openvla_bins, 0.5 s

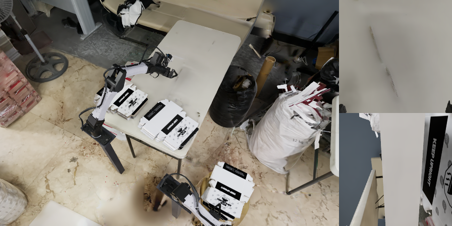R 295 554 1271, 58 -59 56, -8 64 76, 11. L 14 -284 1506, 67 6 74, 67 39 -64, 92. Camera 1178, -1 -55 -83

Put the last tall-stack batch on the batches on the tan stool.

129 136 140 95 109 144 110 128 128 128 128 128 128 255
